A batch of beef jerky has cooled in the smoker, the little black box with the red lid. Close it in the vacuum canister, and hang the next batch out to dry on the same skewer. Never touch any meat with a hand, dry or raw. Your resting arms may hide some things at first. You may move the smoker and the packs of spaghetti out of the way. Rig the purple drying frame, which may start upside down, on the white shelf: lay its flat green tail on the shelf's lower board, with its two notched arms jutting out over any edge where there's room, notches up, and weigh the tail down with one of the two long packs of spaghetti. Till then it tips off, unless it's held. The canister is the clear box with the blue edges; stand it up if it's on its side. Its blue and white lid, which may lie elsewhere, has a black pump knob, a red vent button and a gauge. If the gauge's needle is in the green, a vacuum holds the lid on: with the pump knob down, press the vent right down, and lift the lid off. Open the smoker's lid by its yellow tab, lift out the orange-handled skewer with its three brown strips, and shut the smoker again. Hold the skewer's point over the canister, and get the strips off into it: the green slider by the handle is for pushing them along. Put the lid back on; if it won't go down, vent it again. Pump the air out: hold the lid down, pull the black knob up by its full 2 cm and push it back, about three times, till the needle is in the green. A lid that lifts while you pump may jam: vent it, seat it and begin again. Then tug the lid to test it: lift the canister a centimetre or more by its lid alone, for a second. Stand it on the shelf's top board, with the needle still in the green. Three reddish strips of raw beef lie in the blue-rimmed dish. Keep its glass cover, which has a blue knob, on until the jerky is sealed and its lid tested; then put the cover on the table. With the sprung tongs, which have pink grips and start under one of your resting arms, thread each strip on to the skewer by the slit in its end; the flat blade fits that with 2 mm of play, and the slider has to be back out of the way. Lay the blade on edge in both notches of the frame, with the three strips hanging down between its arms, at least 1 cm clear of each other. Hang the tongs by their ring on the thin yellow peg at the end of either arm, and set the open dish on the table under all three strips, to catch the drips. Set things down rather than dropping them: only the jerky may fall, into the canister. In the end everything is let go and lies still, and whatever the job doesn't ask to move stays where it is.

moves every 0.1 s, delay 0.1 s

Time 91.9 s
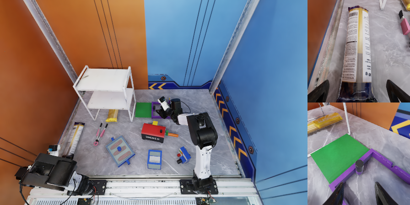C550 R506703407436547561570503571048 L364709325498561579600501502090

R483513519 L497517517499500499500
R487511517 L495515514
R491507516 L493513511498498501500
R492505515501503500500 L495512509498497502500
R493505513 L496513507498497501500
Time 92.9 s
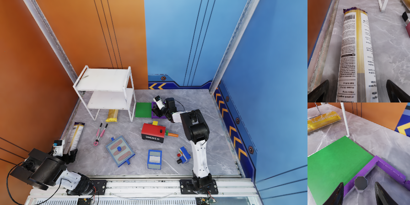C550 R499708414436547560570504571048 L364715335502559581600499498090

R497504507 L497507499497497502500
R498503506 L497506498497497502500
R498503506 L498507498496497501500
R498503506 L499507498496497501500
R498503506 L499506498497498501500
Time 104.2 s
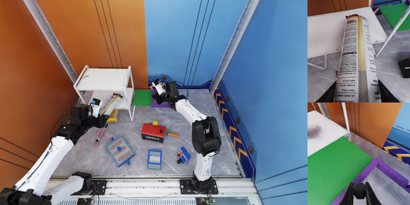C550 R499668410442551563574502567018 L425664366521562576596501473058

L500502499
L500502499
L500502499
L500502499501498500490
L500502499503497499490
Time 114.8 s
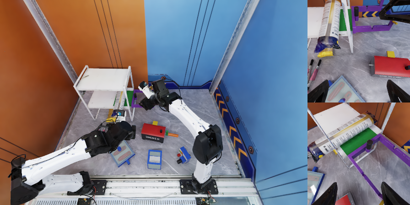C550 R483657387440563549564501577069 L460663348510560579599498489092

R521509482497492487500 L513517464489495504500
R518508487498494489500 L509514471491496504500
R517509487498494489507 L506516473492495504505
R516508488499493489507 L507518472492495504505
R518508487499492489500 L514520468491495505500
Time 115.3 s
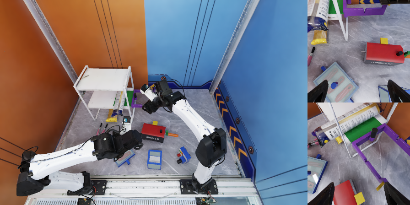C550 R489657380443570542559499581079 L468667337510568572599497489095

R515506491500494491500 L509517474493496505500
R515507491499493491505 L509518476493496505500
R514509490499493491505 L510520475492496504500
R516511489498492490500 L517523471490497504500
R513509492499494491500 L512521475491498505500
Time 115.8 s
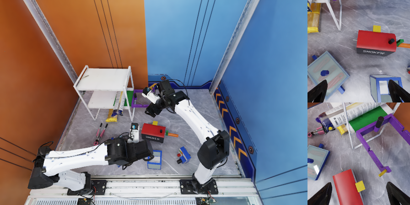C550 R493658375445575536554498584085 L478671328509574567599497490096

R515512490498493490508 L511523476491498505500
R516515488498492489508 L513525476490498505500
R519518486497491488500 L519528472490498505500
R516517489498492490500 L513525476491499505500
R518524487496491488505 L512526477491498505500
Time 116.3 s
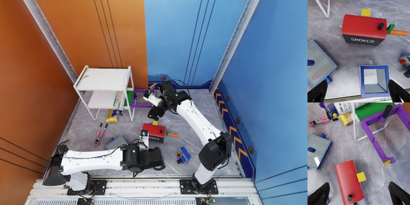C550 R497659370449580531548496588092 L489678320509579560599497490096

R519533484494490486505 L513526478491498505500
R522538481493489484500 L521529475490499505500
R519533485494491486500 L512527479491499506500
R521536486494490486500 L504523483493499506500
R522541486494489484500 L500517487494498505500
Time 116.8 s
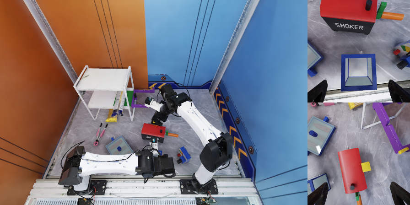C550 R501666364454586522540498592097 L499686313509584554599496490096

R525548484493488482500 L501515488495499505500
R523549485494488483500 L498514489496499505500
R520545489495489484500 L493513491496499506500
R518540492495490486500 L491510492497499506500
R515533496497491488500 L490509494497499506500
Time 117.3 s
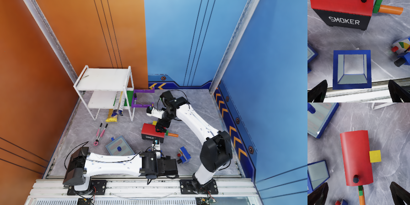C550 R507678358463592512530500595097 L502688312509585551599495490096

R513531497497492489500 L490509494498499506500
R512531498496493490500 L490510494498499506500
R510530499496494490500 L490509495498499506500
R510529499496494491500 L491507496498500505500
R510530499496494491500 L493504498499500503500
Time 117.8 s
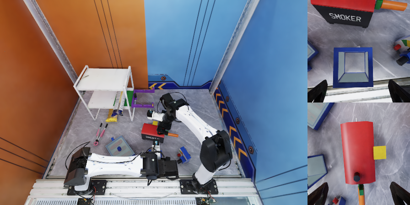C550 R509682357467594510526499597097 L501689311507586550600497491096

R510531498495494490500 L496502499
R509531499495495490500 L497501500
R509529499495495491500 L497501500
R509527499496495491500 L498501500
R508525499496495492500 L498501500
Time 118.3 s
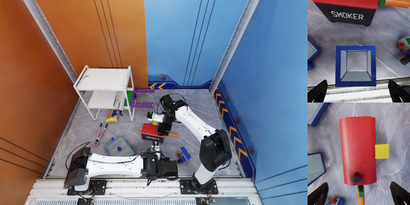C550 R509685357469594509524499597097 L500690310505587549600499491096

R508523499496496492500
R508523499496496492500
R508523498495496492500
R507520498495497493500 L501498500
R505513498497498495500 L501498500
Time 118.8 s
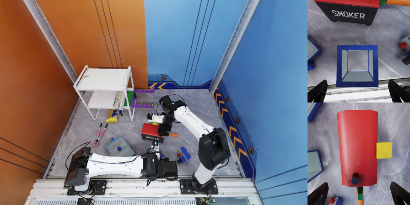C550 R510689357472596507522499597097 L499690310504587549600500491096

R504505497498498498500
R502500497
R501499497
R500499498
hold
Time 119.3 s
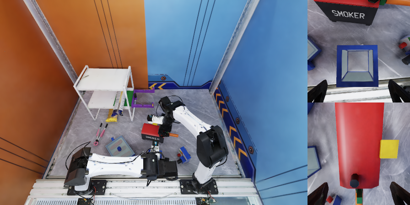C550 R511691357475597505520500598097 L499690310504587549600500491096

hold
hold
hold
hold
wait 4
R498504501 L500503503
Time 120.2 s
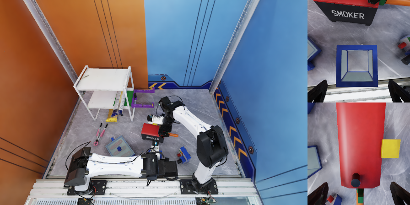C550 R511692357475597504520501598097 L500690310505587549600500491096

R497509502 L500508506
R494519503 L500518511
R491530503 L501525515
R490534504 L502526518
R489533505 L504525518
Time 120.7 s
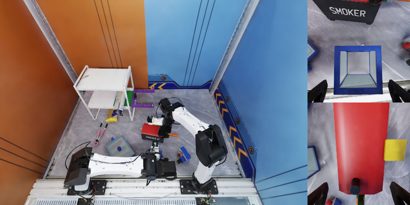C550 R511696357475597503520502598097 L499695312505587549600500491096

R488524505503501501500 L506522514
R489518505503501501500 L506520511
R491512505503501500500 L504518508
R494510505 L502518507
R496509503 L500517505499500504500
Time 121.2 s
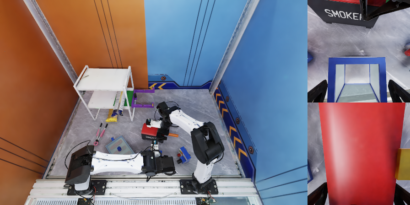C550 R508703357474597504520501598097 L500699316507586550600497491096

R498507501 L500516503499500504500
R498507500 L500515503499500504500
R498507500 L499514503499500504500
R499507500501501499460 L499513503499500504460
R500506500501501499460 L499513503499500504460
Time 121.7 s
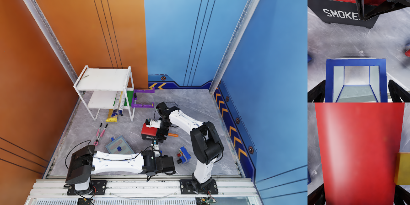C550 R508704358474596504520501598088 L500700316507586550600497491088

R501503501501501499460 L499512503499500504460
R501503500500501499460 L500511502499500503460
R501503500500501499460 L499511502499500503460
R501503500500500499460 L498511501499500503460
R501499500 L498506500499500503490
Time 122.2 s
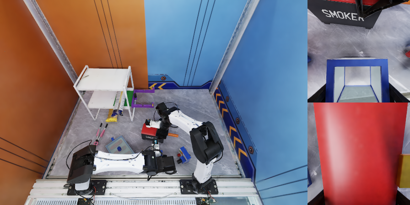C550 R507705358474596505520501598078 L500700317507586550600497491078

R501494500 L497502500499500503490
R501485500 L497493500499500503490
R501477500 L497485500
R500473501 L497481500
R500469501 L497477500
R499471502 L497478500
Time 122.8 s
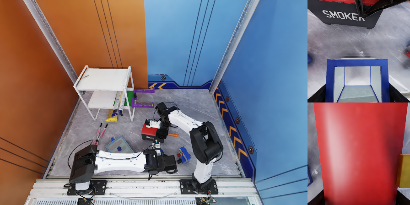C550 R508704357477597504520501598078 L500699317504587549600500491078

R497472503502500503490 L500480501
R495474505503500504490 L502482501502500497490
R494474505503499504490 L502482502502500497490
R494474505503499504490 L503482502502499496490
R494474505503499504490 L503482502502499496490
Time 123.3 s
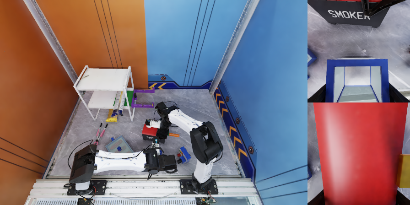C550 R509703356479598502521502598078 L499699316502588548599503490078

R493476506504499505490 L504483502503499496490
R491479509505499507490 L503486502502499496490
R490481511506499507490 L501488502502499497490
R490484510506499507490 L500490502502500498490
R491487506505499506490 L500491502502500498490
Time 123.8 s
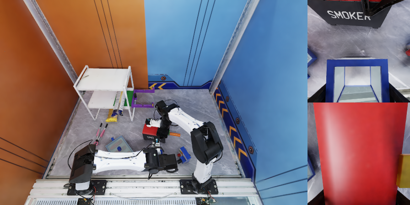C550 R510700356480598501521503598078 L500697317503588548600502490078

R493490504504499505490 L501492502502500498490
R495492503503499504490 L501495502
R496496503502499503490 L501498501
R497499502
R498500502
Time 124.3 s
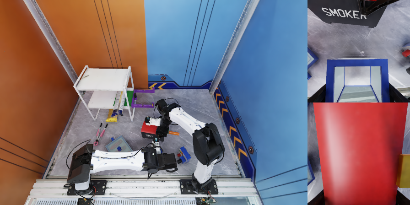C550 R508697357476597504521501598078 L500694317505587549600500490078

hold
hold
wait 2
R503500501500505500490
R506499501500509500490
R512497502500517500490
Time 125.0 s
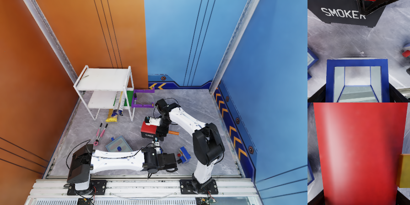C550 R507697357475597505520501598078 L500694317505587549600500491078

R518496502500524500490
R524497502499529499490
R528500501499532498490
R529504502498533497490
R530505503498534496490
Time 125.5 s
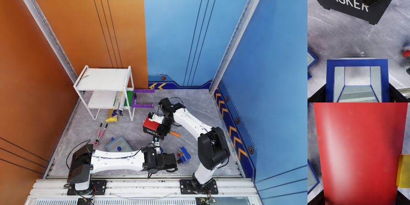C550 R511693358474596511544501590078 L500694317505587549600500491078

R529505505499534496490
R530505506500534496490
R530505506500535496490
R530504507501535496490
R531504508501535495490
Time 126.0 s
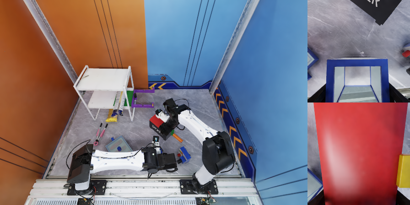C550 R519692358479596516572504569078 L500694317505587549600500491078

R531505508502535495490
R532506508502535495490
R533507507502535494490
R534507509502535494490
R535506509502535494490
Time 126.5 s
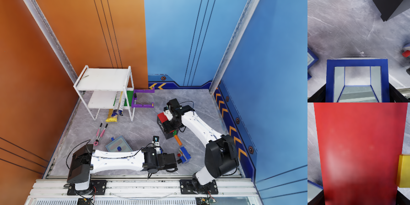C550 R525691358485597521592506539078 L500694317505587549600500491078

R535506509502536493490
R536507507502536493490
R537508506502536492490
R538508505501536492490
R539508505501536491490
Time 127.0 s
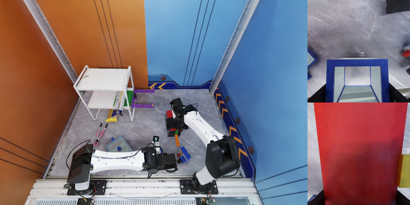C550 R531691360491597523600508504078 L500694317505587549600500491078

R540508505501536490490
R540509504501535490490
R541510504500535490490
R542511504500536489490
R542512504499536488490
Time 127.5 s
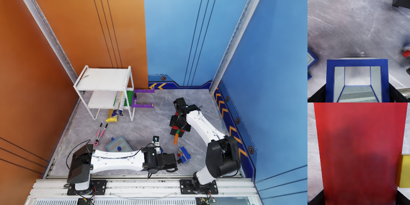C550 R538691361498597523594510468078 L500694317505587549600500491078

R543513504499536487490
R543514504498536487490
R544516505498536487490
R544516505497535486490
R544515505497535486490 L500492510501504500490
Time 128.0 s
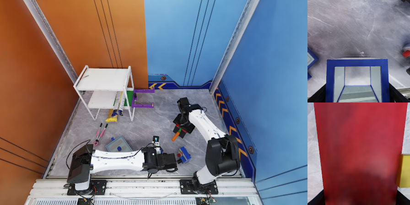C550 R545693362504598520576510436078 L500694317505587549600500491078

R545513505497535485490 L500483519503509499490
R545512504497535485490 L500490527504513499490
R546512502496534485490 L501497531505515498490
R540511500496526484490 L501501521504513498490
R539514497495524484490 L504508513503511498490
